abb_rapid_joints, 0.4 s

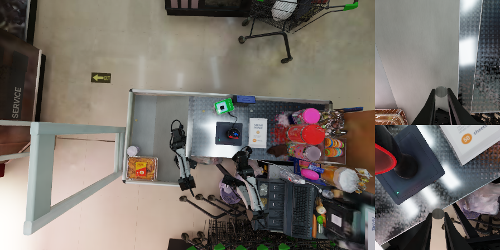R joints 33 73 53 -55 12 44, 233 -121 120, 33 -3 -94, -22 -97 -5, 22. L joints 37 69 46 -57 3 21, 180 355 75, 17 6 -98, 29 -96 -1, 22. Camera 248 322 1308, 4 1 -100, 40 -92 0
T_ROB_R: MoveAbsJ [32.7,72.7,52.6,-54.5,11.7,44.4], vmax, fine, tool0;
T_ROB_R: g_MoveTo 21.9;
T_ROB_L: MoveAbsJ [37.4,69.3,46.3,-56.9,3.4,20.6], vmax, fine, tool0;
T_ROB_L: g_MoveTo 21.8;

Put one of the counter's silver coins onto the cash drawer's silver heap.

T_ROB_R: MoveAbsJ [-0.4,60.5,48.5,-63.2,10.7,34.5], vmax, fine, tool0;
T_ROB_R: g_MoveTo 18.4;
T_ROB_L: MoveAbsJ [4.3,67.1,47.2,-61.8,1.0,5.1], vmax, fine, tool0;
T_ROB_L: g_MoveTo 17.7;
